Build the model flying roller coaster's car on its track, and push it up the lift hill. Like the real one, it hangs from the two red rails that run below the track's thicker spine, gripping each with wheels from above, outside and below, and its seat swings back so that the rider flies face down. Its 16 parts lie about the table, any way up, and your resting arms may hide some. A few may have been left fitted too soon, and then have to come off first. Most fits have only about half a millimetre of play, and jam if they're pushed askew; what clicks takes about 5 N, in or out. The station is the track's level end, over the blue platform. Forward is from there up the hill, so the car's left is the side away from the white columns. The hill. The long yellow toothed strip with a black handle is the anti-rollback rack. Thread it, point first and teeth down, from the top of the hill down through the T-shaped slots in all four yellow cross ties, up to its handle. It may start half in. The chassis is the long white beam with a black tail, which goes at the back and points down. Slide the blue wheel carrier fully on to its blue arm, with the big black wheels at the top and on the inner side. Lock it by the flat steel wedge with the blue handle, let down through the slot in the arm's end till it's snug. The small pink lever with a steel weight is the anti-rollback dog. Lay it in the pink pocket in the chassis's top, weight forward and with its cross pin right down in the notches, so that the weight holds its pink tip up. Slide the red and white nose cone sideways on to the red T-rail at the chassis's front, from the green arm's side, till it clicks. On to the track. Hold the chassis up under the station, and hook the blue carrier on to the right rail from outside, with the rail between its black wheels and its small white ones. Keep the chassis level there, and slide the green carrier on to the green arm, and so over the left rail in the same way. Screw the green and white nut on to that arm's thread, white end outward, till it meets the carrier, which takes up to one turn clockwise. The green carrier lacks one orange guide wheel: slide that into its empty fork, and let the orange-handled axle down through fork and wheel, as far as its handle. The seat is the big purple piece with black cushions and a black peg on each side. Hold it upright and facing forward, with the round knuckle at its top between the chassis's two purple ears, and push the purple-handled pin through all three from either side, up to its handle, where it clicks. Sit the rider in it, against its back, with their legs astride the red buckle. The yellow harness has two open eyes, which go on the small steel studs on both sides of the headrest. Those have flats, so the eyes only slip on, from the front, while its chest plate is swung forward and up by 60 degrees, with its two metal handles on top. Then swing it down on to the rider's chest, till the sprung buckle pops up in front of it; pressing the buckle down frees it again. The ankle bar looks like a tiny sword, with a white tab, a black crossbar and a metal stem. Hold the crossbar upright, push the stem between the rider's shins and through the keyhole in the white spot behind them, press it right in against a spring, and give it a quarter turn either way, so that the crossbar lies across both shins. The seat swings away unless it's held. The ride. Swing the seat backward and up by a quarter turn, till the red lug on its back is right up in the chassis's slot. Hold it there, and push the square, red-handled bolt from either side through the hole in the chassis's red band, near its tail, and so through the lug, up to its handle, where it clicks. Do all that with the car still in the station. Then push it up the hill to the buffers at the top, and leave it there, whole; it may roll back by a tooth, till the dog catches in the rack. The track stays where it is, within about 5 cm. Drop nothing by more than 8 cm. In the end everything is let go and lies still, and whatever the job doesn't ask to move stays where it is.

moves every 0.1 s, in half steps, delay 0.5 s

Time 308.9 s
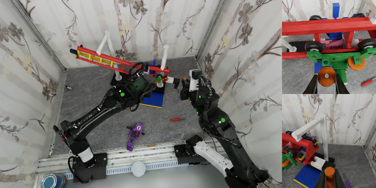C560 R548647350481524595598500520014 L500660356523560577595503470029

L494500495
L494500497
L496500498
L496500498
hold
hold
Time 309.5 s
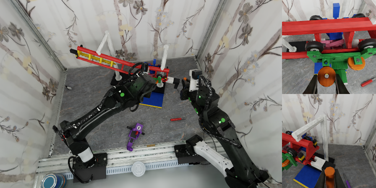C560 R548647350481524595598500520014 L500660356523560577595503470029

hold
hold
hold
hold
hold
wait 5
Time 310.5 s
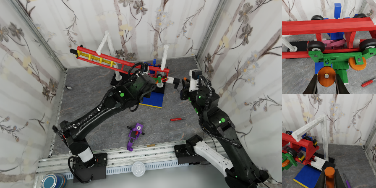C560 R548647350481524595598500520014 L499660356522560577596503471029

L502500502
L504498504
L505498507
L505498508
L507498513
L509498515
L510498521
L514498523
L516502525
L517506530
L521506536
L521506540
